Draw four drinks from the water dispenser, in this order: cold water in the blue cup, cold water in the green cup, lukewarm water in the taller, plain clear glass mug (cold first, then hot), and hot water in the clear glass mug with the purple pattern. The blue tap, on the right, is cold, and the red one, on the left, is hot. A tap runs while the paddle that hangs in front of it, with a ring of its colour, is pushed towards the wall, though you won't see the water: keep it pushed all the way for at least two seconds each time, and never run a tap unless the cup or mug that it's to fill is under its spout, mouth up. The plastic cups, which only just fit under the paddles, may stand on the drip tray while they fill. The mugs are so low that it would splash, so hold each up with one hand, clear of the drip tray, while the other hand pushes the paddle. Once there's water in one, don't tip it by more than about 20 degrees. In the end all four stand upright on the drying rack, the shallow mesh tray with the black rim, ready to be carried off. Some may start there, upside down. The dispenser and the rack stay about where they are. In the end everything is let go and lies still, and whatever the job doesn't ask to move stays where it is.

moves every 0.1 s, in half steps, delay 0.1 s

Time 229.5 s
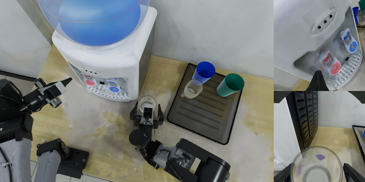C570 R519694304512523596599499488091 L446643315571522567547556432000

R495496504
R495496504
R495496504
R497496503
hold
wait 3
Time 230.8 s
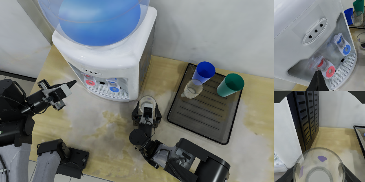C570 R518694305511523597599500489072 L451640311572526564541558430000

L506462490495478526500
R502484499 L490482501491474521500
R502466499 L485486504495474518500
R493446491 L480488510498476513500
R487428483 L479488512500480508500
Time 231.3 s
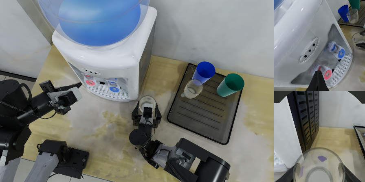C570 R518693305511524597599498489072 L457634306567538564535561429000

R465430464499496504490 L477484515504484505500
R446446449498496507490 L483480513505488505500
R441464438497496505490 L485478513507490504500
R437474447495498504490 L487476512507490504500
R440470463497502503490 L487476512509490502500
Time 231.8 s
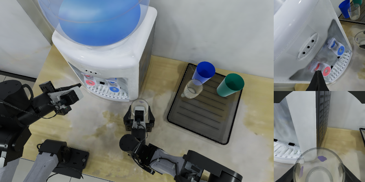C570 R507688297503528596600497498072 L456635306564540566536560428000

R434464471497504505490 L487474512509490502500
R454470478499506504490 L487474512509492502500
R455484480498504501490 L487474512509492502500
R453498486496504495490 L489474512509492502500
R435498489496504495490 L490474509509492502500
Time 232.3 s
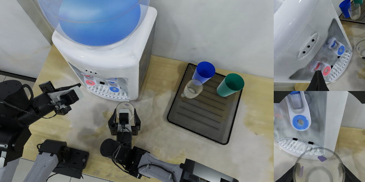C570 R494684295499530595600501501072 L456635306564540566536560428000

R449492488 L491474511509492502500
R447490488499502496490 L489474512509492504500
R445494491499502496490 L489474512509492504500
R432494494497500497490 L489474512509492504500
R423492493497498497490 L489474512509492504500
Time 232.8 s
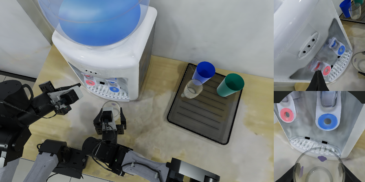C570 R480684296497533594600501503072 L456635307563540566537559429000

R423492491 L488474510509494502500
R443496489497498497490 L490474509509494502500
R453500495 L490474509509494502500
R465500500499498496490 L492472509509494502500
R463496502 L492472509509494502500
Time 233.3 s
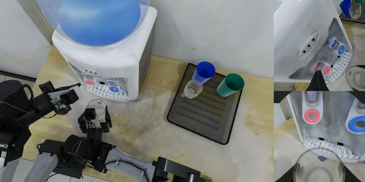C570 R465684298494535594600501506072 L456635307563540566537559429000

R473494508 L490472509509494502500
R483492513503500497490 L491472511509494502500
R490490515505502495490 L490472509509494502500
R491490513505502496490 L492472509511494501500
R490484517506502500490 L492474509511494501500
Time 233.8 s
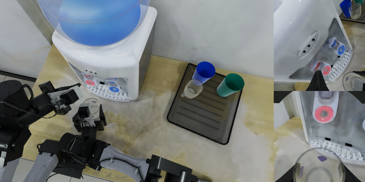C570 R460685299493535593600499508072 L456635306563540566537559428000

R493480521507504502490 L492474509509494502500
R494478523507504504490 L491474511509494502500
R493476521506504507490 L491474511509494502500
R495476512506504507490 L491474511511494501500
R496476507506504507490 L491474511509494502500
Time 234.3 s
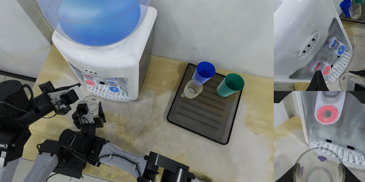C570 R460686303494534594600497508072 L456635306563540566537559428000

R495476504506504507490 L490474509511494501500
R497478503506504507490 L492474509511494501500
R496478501506504507490 L492474509509494502500
R497478503505504505490 L492474509509494502500
R498478501505504505490 L491474511511494501500
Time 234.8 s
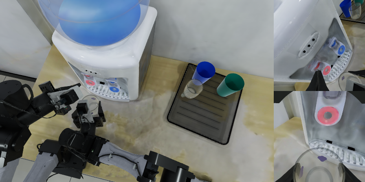C570 R459686303493534594600497508072 L456635306563540566537559428000

R498480501505504505490 L491474511511494501500
R498480501504504507490 L491474511509494502500
R498480501504504507490 L491474511509494502500
R498478501504504507490 L490474509511494503500
R498480501504504507490 L492474509511494503500
R498480501504504507490 L492474509511494501500
R498480501504504507490 L489474512509494502500
R498478501504504507490 L491474511509494502500
R498480501504504507490 L491472511511494503500
R498480501504504505490 L492474509511494503500
R498482501504504505490 L491474511509494502500
R500482500504504505490 L489474512509494502500
R500484500504504505490 L491474511511494501500
R502486499503504503490 L492474509511494501500
R502486499503504503490 L492474509509494502500
R502486499504504505490 L491474511509494502500
R502486499503504503490 L491474511511494501500
R502486499503504503490 L491472511511494501500
R502486499504504505490 L487488512510498499500
R502486499503504503490 L483504513509502495500
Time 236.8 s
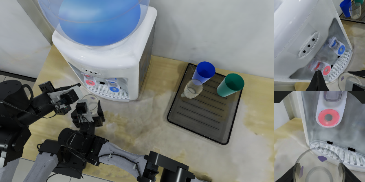C570 R459685303493534594600498508072 L456635307563540566537559429000

R502486499503504503490 L477532515509512489500
R502486499504504505490 L479554514511522487500
R502486499503504503490 L491538511515526487500
R502486499503504503490 L498532509519532486500
R502486499503504503490 L497536511523536485500
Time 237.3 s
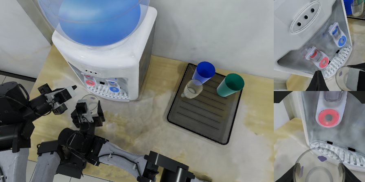C570 R459685303493534594600498508072 L450648309568537563541552425000

R502486499503504503490 L493534510520528488500
R504486513504504505490 L490536509520528488500
R505486526504504505490 L490530509523528487500
R507486540503504503490 L486534510521526486500
R508490550 L488534508518524489500
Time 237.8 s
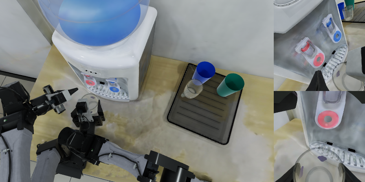C570 R459684305494533594600499507072 L447658311578529555538548421000

R506494552 L492518502521520492500
R503498549502498501490 L496510499519514495500
R499496542509496502490 L499494496517510495500
R498490538513496502490 L501492496511506495500
R498486536518496503490 L501492496507504494500
